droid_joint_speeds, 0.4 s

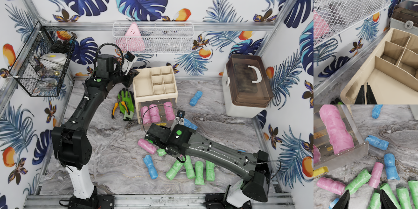R joints 61 95 88 -74 39 75, 248 -68 213, 60 -18 -78, -28 -96 0, 44. L joints -12 111 106 -23 31 19, 532 113 296, 63 -64 -44, -73 -68 -4, 5. Camera -86 26 944, 56 -1 -83, -1 -100 1

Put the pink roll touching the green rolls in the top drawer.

[-0.05, 0.06, -0.34, 0.20, -0.03, 0.34, 0.52, -0.01, 0.00, 0.01, -0.02, -0.03, 0.01, 0.94]
